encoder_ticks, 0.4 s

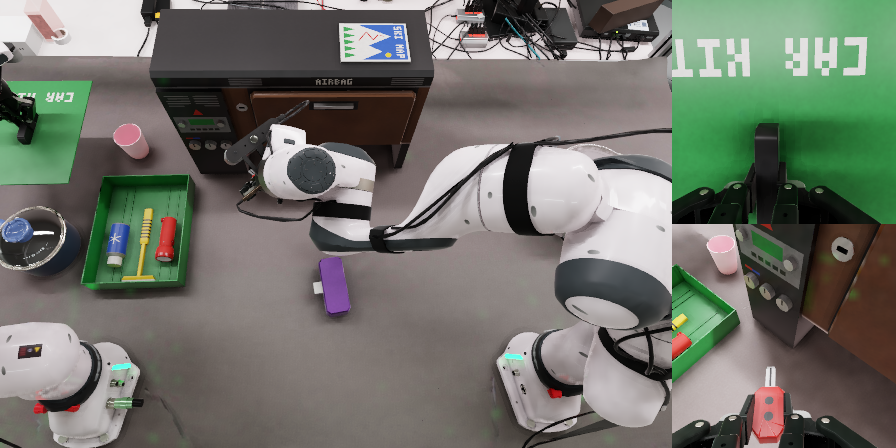R joints 58 24 2 -104 -33 157 45, 394 134 253, 44 35 -83, 67 -74 3, 28. L joints 7 13 12 -113 -2 127 19, 570 720 213, 0 1 -100, 2 -100 -1, 19. Camera -57 0 1049, 39 -4 -92, -3 -100 3
2710,2317,2067,862,1673,3829,2559,28,2129,2199,2187,765,2022,3491,2266,19

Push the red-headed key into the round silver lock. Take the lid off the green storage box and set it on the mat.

2833,2360,1957,949,1542,3737,2821,9,2162,2336,2178,848,1978,3537,2317,1
